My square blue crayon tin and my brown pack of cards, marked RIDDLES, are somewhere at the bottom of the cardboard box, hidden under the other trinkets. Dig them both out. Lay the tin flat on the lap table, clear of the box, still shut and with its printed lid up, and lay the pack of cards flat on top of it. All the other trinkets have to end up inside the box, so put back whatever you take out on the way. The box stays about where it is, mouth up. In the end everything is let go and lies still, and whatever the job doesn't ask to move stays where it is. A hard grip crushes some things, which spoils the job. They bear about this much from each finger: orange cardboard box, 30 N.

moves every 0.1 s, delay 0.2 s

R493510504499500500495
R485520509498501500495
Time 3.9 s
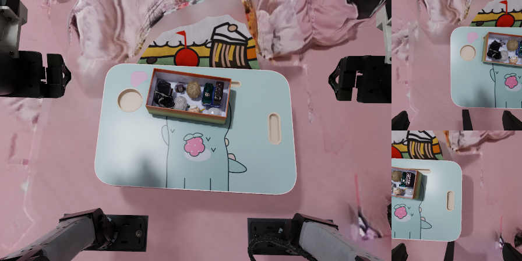C574 R565609302498589545600502501093 L429609302500589546600501498093

R471538518495502500489
R463547526495504500489
R460554532494507500489
R461558537493510500489
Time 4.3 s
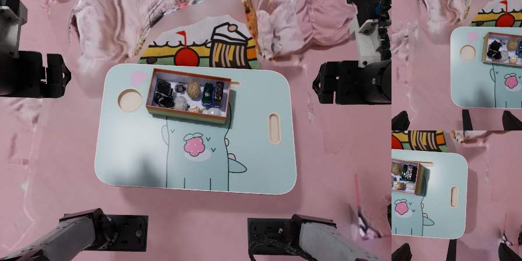C574 R558618303497592538600502504083 L429609302500589546600501498093

R461559539492512500489
R460558539492512500489
R458558538491512500489
R457559536491512500489
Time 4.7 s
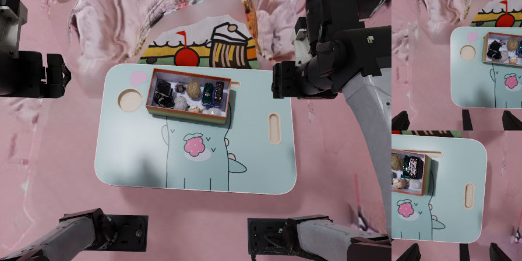C574 R544638311498597524600502501067 L429609302500589546600501498093

R456558535491511501489
R455554537493510501489
R454552537494509501489
R453554535494509502490
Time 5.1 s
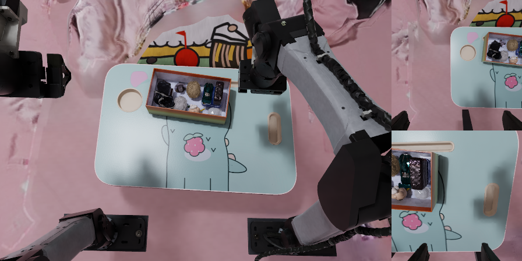C574 R530661320501600508600500494050 L429609302500589546600501498093

R459546527495507502494
R467537520496506502500
R480518511498505502500
R489505507500504502500
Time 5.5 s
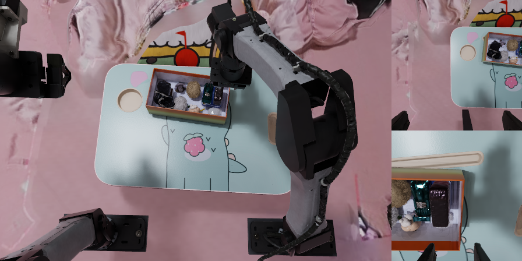C574 R516679330502600500599498488039 L429609302500589546600501498093

R495500503
R496499501
R496499501
R497499501
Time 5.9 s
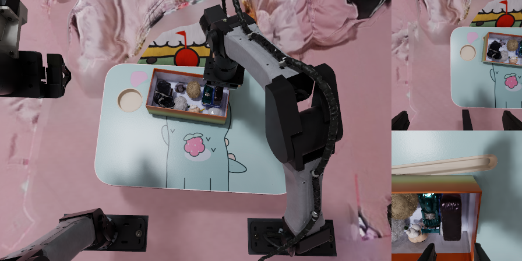C574 R513682332501600500599499485039 L429609302500589546600501498093

R497499501
R498500500
R499501499
R500503498
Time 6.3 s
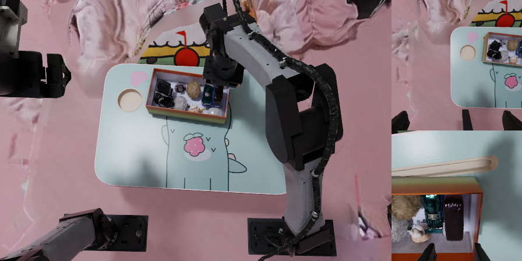C574 R513681332500600501599500484039 L429609302500589546600501498093

R500503498
R500502499
hold
hold
